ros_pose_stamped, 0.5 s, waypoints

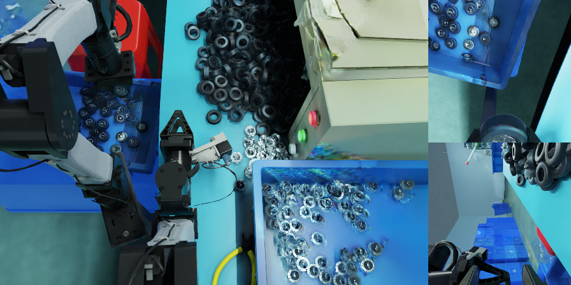R 190 323 97, 35 94 -5, -2 -4 -100, 39. L 90 455 89, 1 -2 -100, 98 -22 2, 37. Camera 142 -8 744, 14 36 -92, 93 -37 0
right_pose: {position: {x: 0.1901, y: 0.3228, z: 0.0965}, orientation: {x: -0.711, y: 0.132, z: -0.120, w: 0.680}}
right_gripper: {position: 0.0394}
left_pose: {position: {x: 0.0904, y: 0.4547, z: 0.0891}, orientation: {x: 0.781, y: 0.624, z: -0.002, w: 0.012}}
left_gripper: {position: 0.0370}

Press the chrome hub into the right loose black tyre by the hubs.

right_pose: {position: {x: 0.1837, y: 0.2995, z: 0.1130}, orientation: {x: -0.715, y: 0.132, z: -0.120, w: 0.676}}
right_gripper: {position: 0.0405}
left_pose: {position: {x: 0.0315, y: 0.4654, z: 0.0580}, orientation: {x: 0.778, y: 0.629, z: -0.004, w: 0.007}}
left_gripper: {position: 0.0261}
